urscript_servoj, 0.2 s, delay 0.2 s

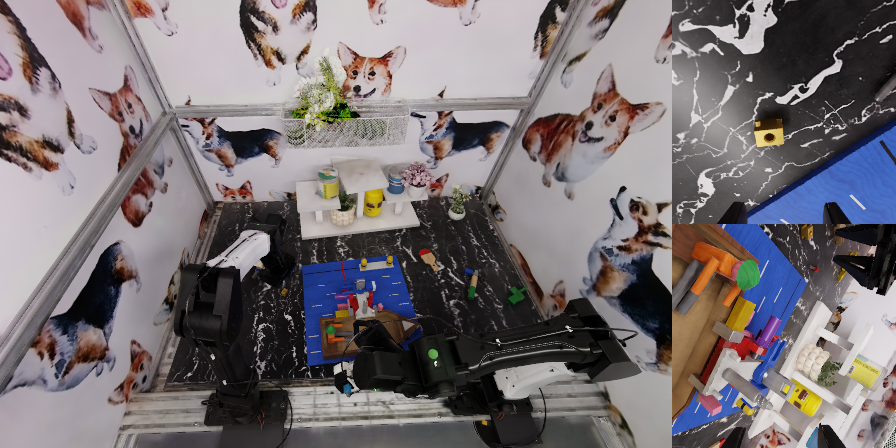R joints 91 79 58 -39 47 -56, 115 14 197, 72 38 -58, 37 50 78, 33. L joints -10 101 72 -57 4 -67, 325 234 81, 6 -8 -99, 83 -55 10, 40. Camera -145 74 863, 66 -1 -75, -3 -100 -2
servoj([1.5811, 1.3742, 1.0177, -0.6783, 0.8272, -0.9727]) # right
rq_move(161) # right
servoj([-0.1736, 1.7600, 1.2630, -0.9898, 0.0754, -1.1630]) # left
rq_move(141) # left

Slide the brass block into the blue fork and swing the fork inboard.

servoj([1.5819, 1.3742, 1.0156, -0.6806, 0.8370, -0.9726]) # right
rq_move(158) # right
servoj([-0.2044, 1.8264, 1.3006, -1.0333, -0.0053, -1.2526]) # left
rq_move(143) # left
